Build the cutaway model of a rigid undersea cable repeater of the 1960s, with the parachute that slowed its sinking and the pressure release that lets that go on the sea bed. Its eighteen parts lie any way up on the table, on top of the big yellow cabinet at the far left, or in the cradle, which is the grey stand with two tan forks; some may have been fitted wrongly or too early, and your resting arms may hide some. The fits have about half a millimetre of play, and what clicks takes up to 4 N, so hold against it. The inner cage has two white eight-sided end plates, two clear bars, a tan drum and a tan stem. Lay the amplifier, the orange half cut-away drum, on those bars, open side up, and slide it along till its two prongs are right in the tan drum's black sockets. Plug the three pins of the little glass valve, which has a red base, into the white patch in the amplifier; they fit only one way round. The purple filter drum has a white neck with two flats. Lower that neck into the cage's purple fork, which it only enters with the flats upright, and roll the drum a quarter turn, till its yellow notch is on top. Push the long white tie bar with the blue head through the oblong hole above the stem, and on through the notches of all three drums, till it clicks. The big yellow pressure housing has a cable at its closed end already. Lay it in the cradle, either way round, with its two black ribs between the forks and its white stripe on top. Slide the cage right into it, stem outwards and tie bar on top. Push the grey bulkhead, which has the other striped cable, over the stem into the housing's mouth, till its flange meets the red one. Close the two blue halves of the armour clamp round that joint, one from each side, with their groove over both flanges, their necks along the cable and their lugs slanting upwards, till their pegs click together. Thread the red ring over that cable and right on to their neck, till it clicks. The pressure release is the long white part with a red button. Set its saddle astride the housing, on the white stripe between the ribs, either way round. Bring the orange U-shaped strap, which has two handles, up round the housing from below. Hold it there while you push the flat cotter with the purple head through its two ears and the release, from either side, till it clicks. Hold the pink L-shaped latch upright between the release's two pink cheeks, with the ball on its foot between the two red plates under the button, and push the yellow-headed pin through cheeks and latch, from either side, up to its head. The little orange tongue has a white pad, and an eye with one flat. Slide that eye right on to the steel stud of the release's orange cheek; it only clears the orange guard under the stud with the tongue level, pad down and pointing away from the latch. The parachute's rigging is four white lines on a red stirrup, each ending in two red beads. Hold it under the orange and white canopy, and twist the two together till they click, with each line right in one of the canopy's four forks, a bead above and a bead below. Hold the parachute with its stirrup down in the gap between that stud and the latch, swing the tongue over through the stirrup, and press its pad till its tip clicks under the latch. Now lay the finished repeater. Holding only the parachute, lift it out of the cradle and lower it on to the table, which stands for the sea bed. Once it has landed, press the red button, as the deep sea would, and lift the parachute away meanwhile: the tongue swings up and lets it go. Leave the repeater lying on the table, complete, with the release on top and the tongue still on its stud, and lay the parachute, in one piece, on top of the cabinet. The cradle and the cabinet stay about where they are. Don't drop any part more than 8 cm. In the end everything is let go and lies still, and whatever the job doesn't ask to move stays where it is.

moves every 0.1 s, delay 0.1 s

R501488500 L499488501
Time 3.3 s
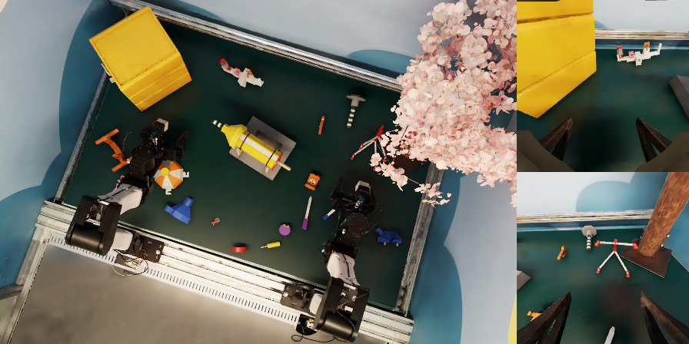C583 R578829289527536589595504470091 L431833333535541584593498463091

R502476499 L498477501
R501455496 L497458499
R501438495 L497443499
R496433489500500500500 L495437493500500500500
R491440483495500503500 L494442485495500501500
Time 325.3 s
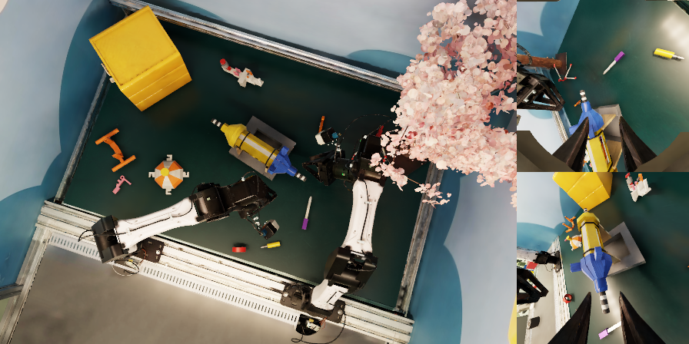C583 R536807301424560525563557553037 L508802273560580506432555452045

R528496483500508481500 L486504478503509515500
R532493482501510480506 L486508475504510515506
R535493481500511479506 L482513474504511517506
R530496483499510482500 L486511481504509514500
R532493483500510481500 L487515480504510514507
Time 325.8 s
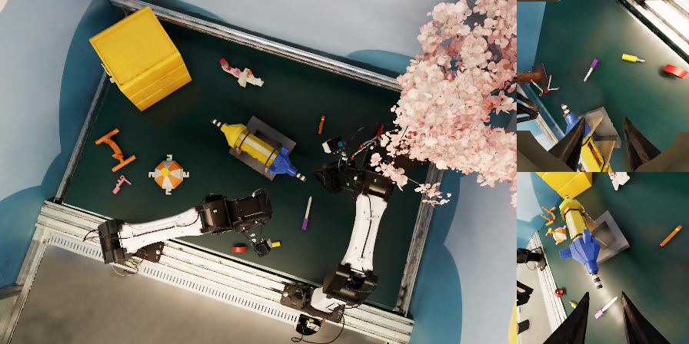C583 R545806295440574530577544546042 L504805261544590500417541463054

R532494481500511481500 L485520480504511514507
R532495481500511482500 L486520482504510513500
R534493481501512481506 L484526480504512513505
R535491482501512480506 L481532481505512514505
R533492481501512481500 L480535482505511515500
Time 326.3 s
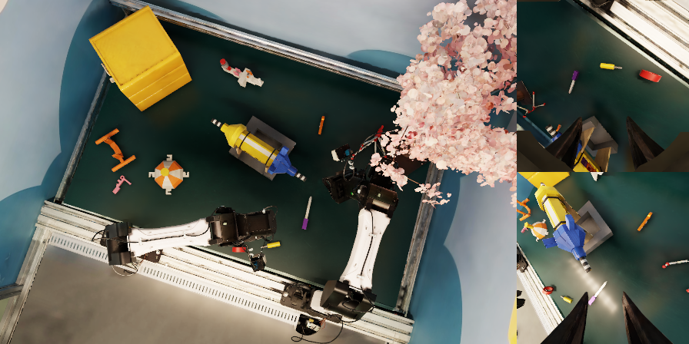C583 R553805289456583534587531537046 L500813251531595497408529475064

R535491479501513481500 L478537482505512516500
R536491478501514480500 L477536482505513516500
R535491479501513481500 L476532484505512515500
R535490479501513481500 L475530485505512514500
R534490480501513482500 L475528487505512513500
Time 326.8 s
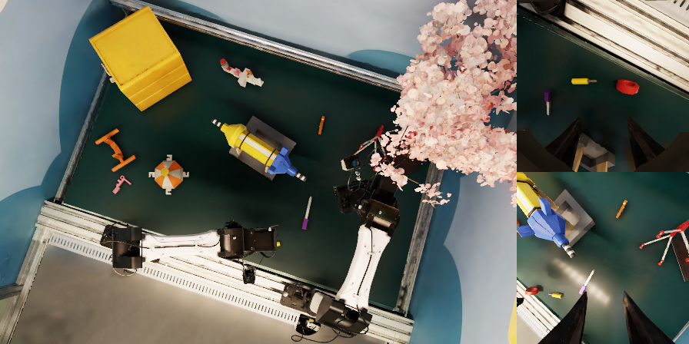C583 R562803282475589537595515526048 L493825242515599496402514490065

R532491481501513483500 L475525490505511513500
R528491484502511485500 L479521493505509511500
R526491485502511486500 L486513498504506508500
R525491486502510487500 L489508501503504506500
R523491487502510488500 L492504504503503504500
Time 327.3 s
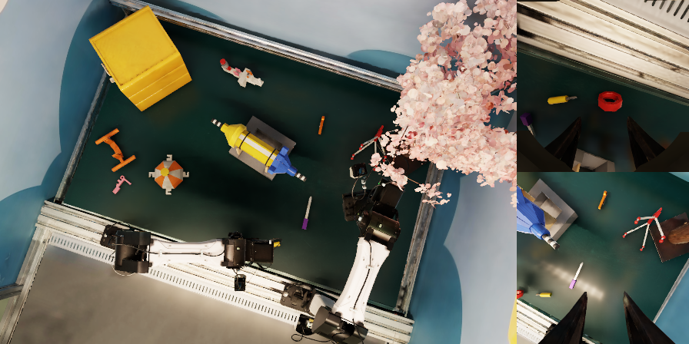C583 R569801276490592538599503517048 L487833237504600498400504500065

R522491488502509488500 L493503504503503504500
R520491489502508489500 L493503504503502504500
R520491489502508489500 L493503504502502504500
R520491489503508490500 L493502503502502504500
R519492489503508490500 L494502502501501503500
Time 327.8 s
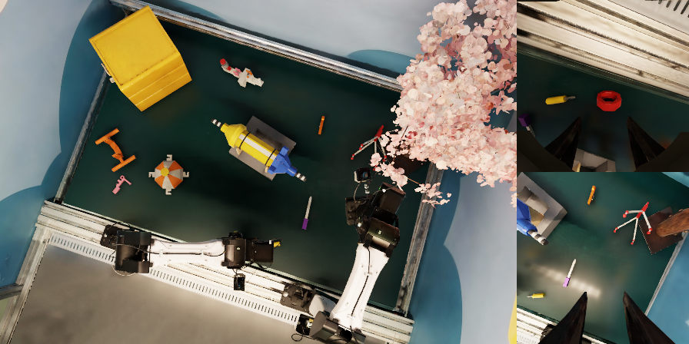C583 R572800273499592538599497511048 L487833237503600499400503502065

R517492491503507491500 L496501501
R515492494503505492500
R514493496503505493500
R513493496502504494500
R512493496502504494500
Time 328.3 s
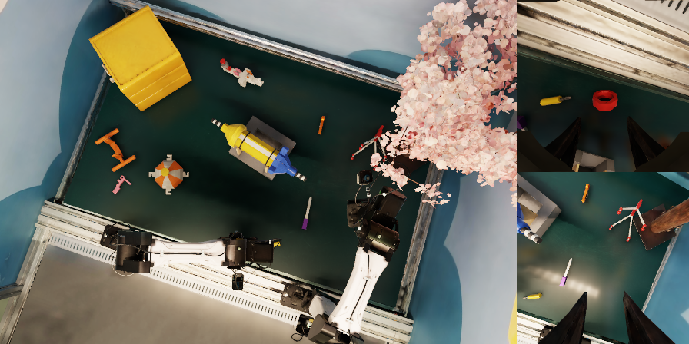C583 R574800272502592539599494509048 L486834238501600500400501502065

R512493496502504494500
R510493497502503494500
R506495498502502496500
R503498500
hold
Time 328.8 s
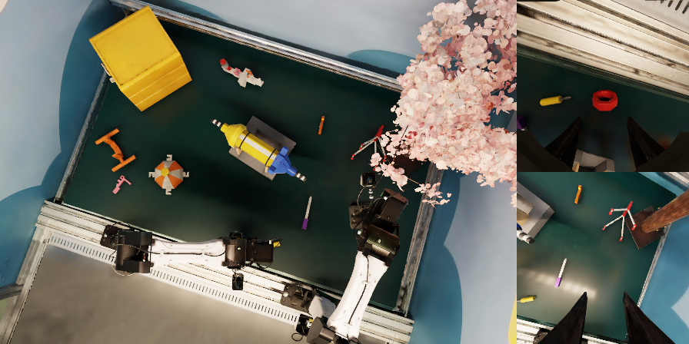C583 R576798271508591540599488506048 L485834238501600500400501502065

hold
hold
R500502500
R500502500
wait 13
L500507499
L498514497499500500500
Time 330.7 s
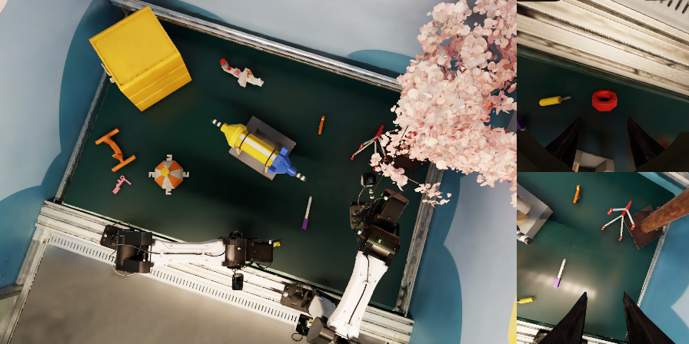C583 R577798271509591540599488505048 L485834238501600500400501502065

L499514497
L501513497
L505512496
L504513496
L503513496
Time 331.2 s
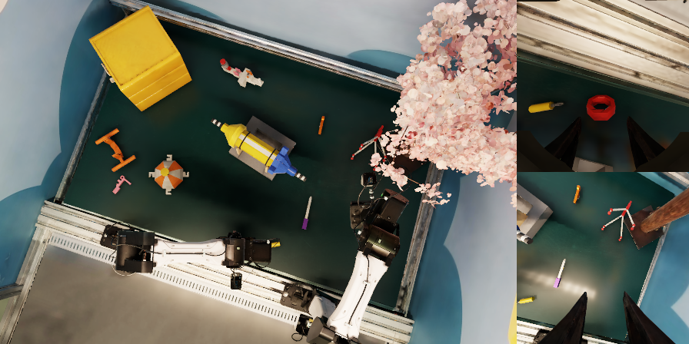C583 R577798271509591540599488505048 L484839237500600500400500503065

L503512497
L503509497
L503509497
L503510497
L502509497
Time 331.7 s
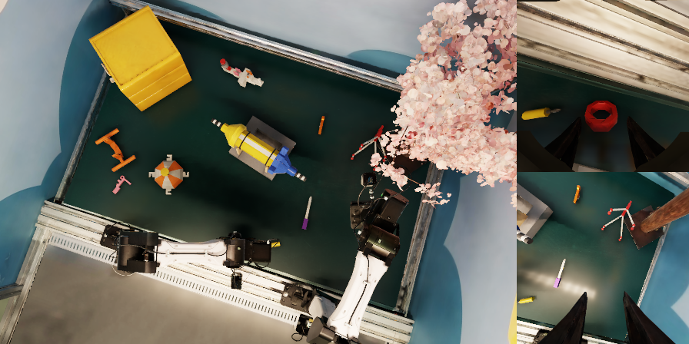C583 R577798271509591540599488505048 L484842237501600500400501503065

L502507497
L502504497
L502503497
L501503498
L501503498
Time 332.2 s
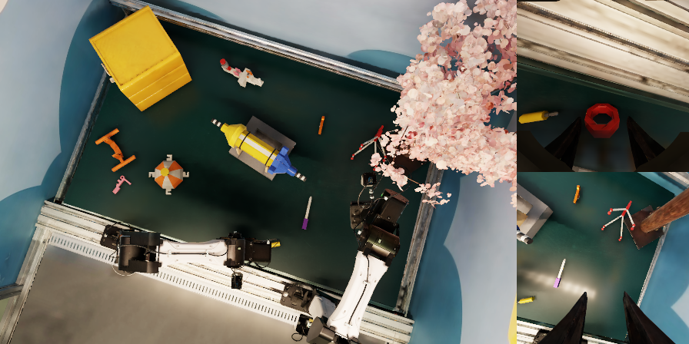C583 R577798271509591540599488505048 L484843237501600500400501503065

L500503498
L500502498
hold
hold
hold
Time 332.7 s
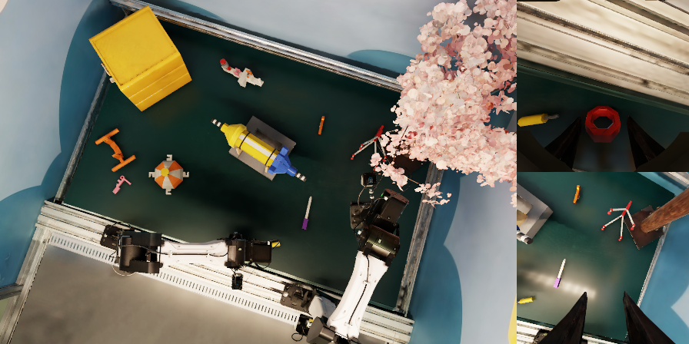C583 R577798271509591540599488505048 L485844236501600499400501503065

L500500501499500500460
L500500501499500500460
L500500501499500500460
L500500501500500500460
L500500501500500500460
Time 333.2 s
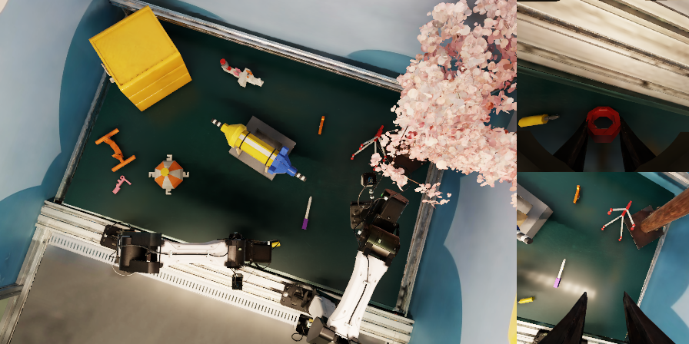C583 R577798271509591540599488505048 L485844236501600498400501502041

L500500501500500501460
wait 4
L501487500
L502475501501500500490
L515471508503496496490
L527471515506492493490
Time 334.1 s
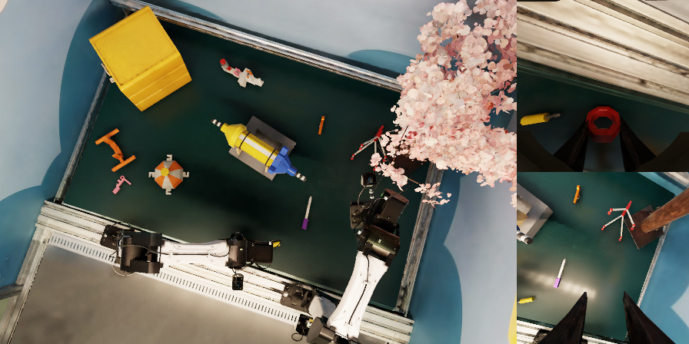C583 R577798271509591540599488505048 L485842236500600498400500502041

L530476519507490492490
L533483524509487492490
L534487527510485492490
L535488527510485491490
L538485529510484489490
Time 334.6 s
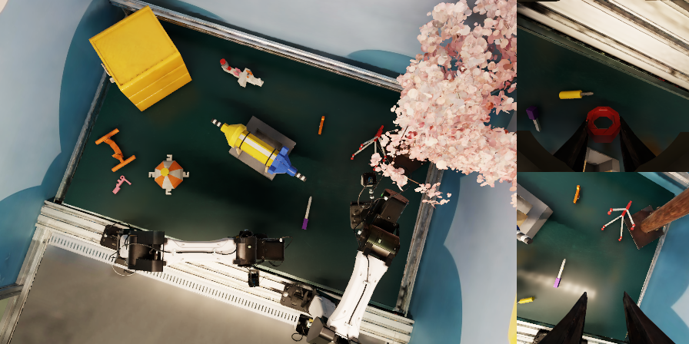C583 R577798271509591540599488505048 L498836241508600505401509492041

L540483530511483488490
L538483529510485488490
L539482530510484487490
L539482532510483486490
L536482529510484486490
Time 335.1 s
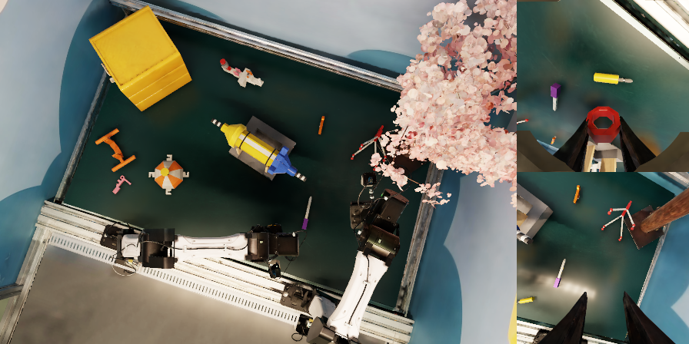C583 R577798271509591540599488505048 L509834248515598515404518479041

L536481531510483485490
L538479533510482484490
L535479530509484485490
L537477534510483483490
L536476536510481483490
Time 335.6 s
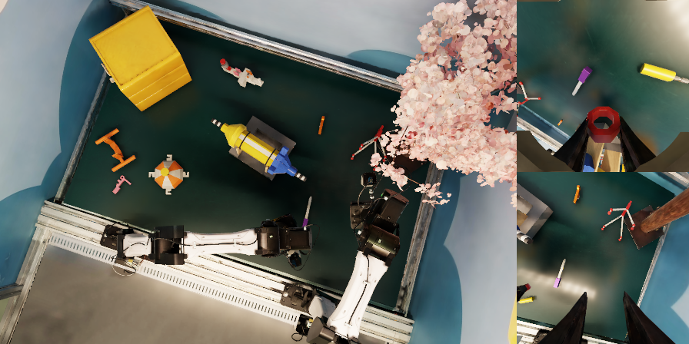C583 R577798271509591540599488505048 L522830258524593527413533464041

L531478530509484484490
L532476533509483483490
L531475536510481482490
L528476531508484484490
L527475534509482482490
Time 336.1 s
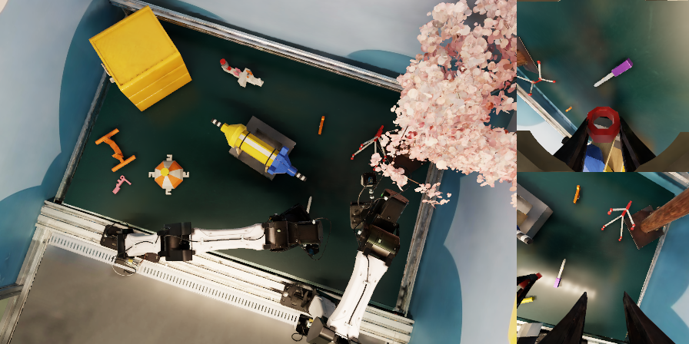C583 R577798271509591540599488505048 L532827267530587539425547454041

L527474536509481481490
L530471539510479479490
L528470539510480478490
L520473532509483482490
L513475530508485484490
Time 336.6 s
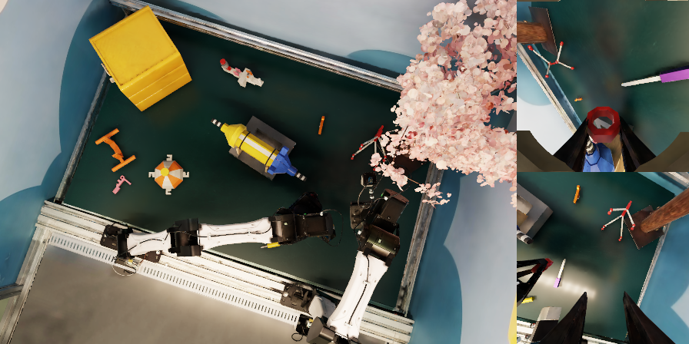C583 R577798271509591540599488505048 L540823277534579551442560445041

L510476528507487484490
L508478527507488485490
L504481524506491487490
L500481520505493489490
L498479516505495490490
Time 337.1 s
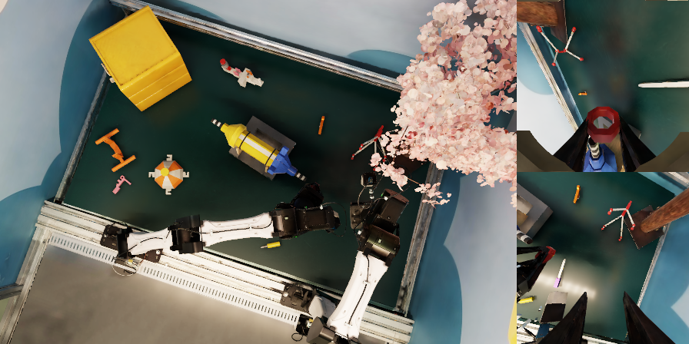C583 R577798271509591540599488505048 L542823283534575557452566442041

L499468514505495489490
L500458514505496486490
L501454514505496485490
L502455513505496486490
L505458512505496487490
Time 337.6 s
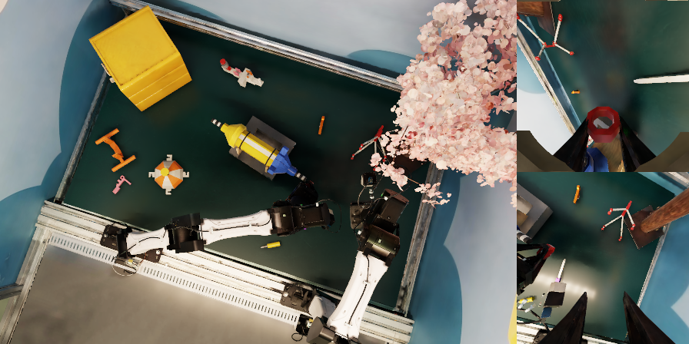C583 R577798271509591540599488505048 L538829285531576557451565441041

L505463511505496489490
L504464510505497489490
L504464510505497489490
L504464510505497490490
L504466509505497491490
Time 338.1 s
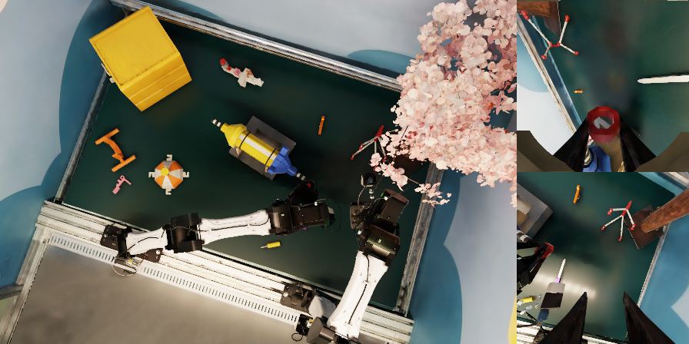C583 R577798271509591540599488505048 L538826286534574558454567442041

L503473507504497493490
L503484504502498495490
L503495501
L502500500
L502501499
